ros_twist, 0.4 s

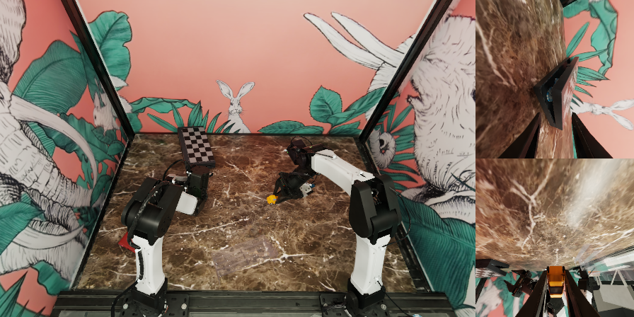R 334 -91 93, -16 49 -86, -97 -25 4, 25. L 476 239 62, 88 28 -39, 43 -10 90, 44. Camera -124 67 878, 64 -1 -77, 0 -100 2

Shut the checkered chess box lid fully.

right_twist: {linear: {x: -0.001, y: 0.001, z: 0.001}, angular: {x: 0.00, y: -0.01, z: 0.01}}
right_gripper: {position: 0.021}
left_twist: {linear: {x: 0.003, y: -0.001, z: 0.001}, angular: {x: -0.01, y: -0.01, z: 0.00}}
left_gripper: {position: 0.043}
